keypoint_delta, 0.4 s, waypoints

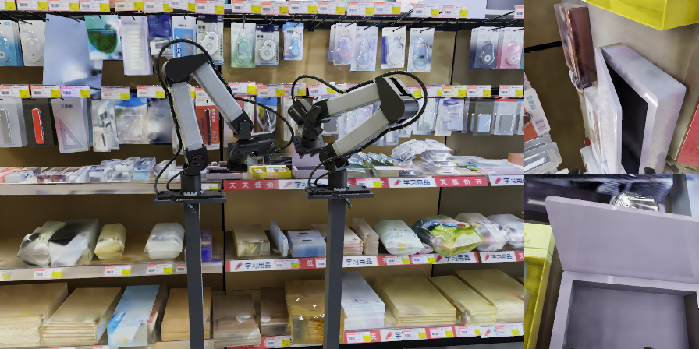R 160 245 1432, -2 66 75, 98 -15 16, 38. L -103 268 1375, -26 45 85, 4 89 -46, 36. Camera 329, 0 22 98, 100 0 0

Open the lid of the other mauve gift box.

R501502499507502498498503497 L500500503497496501498504497
